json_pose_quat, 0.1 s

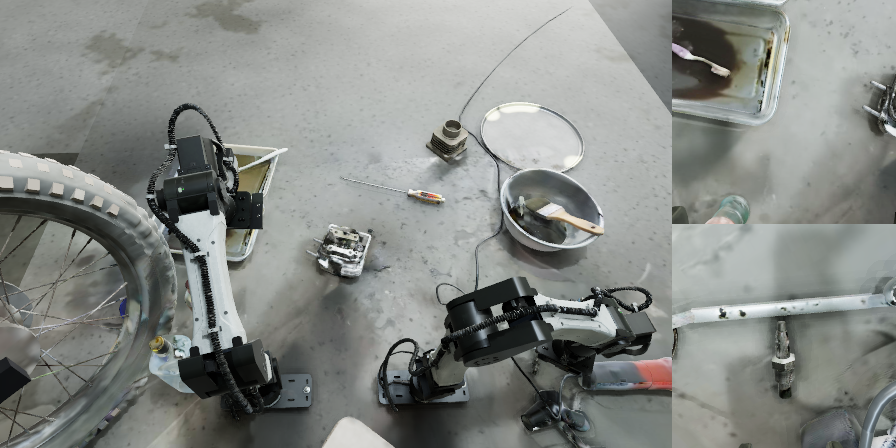R 35 -447 83, 4 -6 -100, -50 -86 3, 33. L 276 216 315, 48 -1 -88, -3 -100 0, 94. Camera -190 20 968, 56 -1 -83, -3 -100 -1
{"right": {"position": [0.035, -0.447, 0.083], "rotation": [0.024, 0.965, -0.260, 0.029], "gripper": 0.033}, "left": {"position": [0.276, 0.216, 0.315], "rotation": [0.002, 0.969, -0.014, 0.248], "gripper": 0.094}}

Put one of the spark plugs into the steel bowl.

{"right": {"position": [0.036, -0.441, 0.065], "rotation": [0.004, 0.966, -0.257, 0.034]}}
